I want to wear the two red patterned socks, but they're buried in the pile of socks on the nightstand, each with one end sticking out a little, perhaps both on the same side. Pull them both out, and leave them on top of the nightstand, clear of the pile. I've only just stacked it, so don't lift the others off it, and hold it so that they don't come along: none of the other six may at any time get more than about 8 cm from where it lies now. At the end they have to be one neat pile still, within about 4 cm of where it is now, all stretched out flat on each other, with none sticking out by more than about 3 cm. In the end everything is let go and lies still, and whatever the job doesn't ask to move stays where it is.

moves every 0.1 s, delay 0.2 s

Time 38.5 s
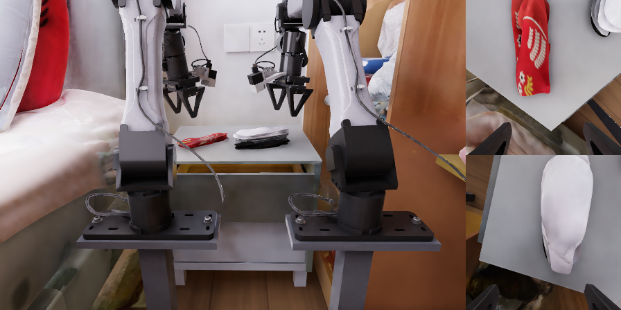C520 R534546457491600496465501594089 L467547454511599509565499424075

hold
hold
hold
hold
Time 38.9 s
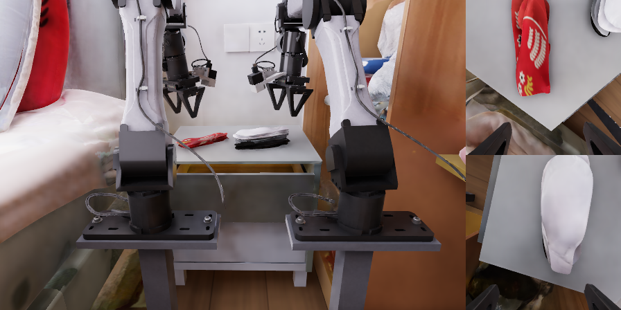C520 R534546457491600496465501594089 L467547454511599509565499424075

done
